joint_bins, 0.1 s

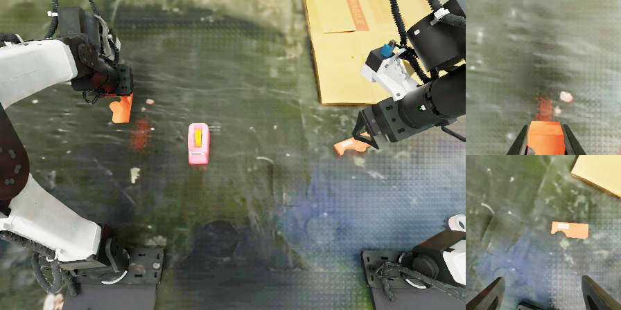R joints 26 71 69 -70 1 1, 232 -200 198, 30 13 -95, 42 -91 1, 78. L joints 6 98 65 -26 1 2, 415 351 92, 51 3 -86, 6 -100 0, 33. Camera -30 61 595, 45 1 -89, 1 -100 0

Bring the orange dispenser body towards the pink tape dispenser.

128 128 128 128 128 128 212 114 122 125 126 129 128 0
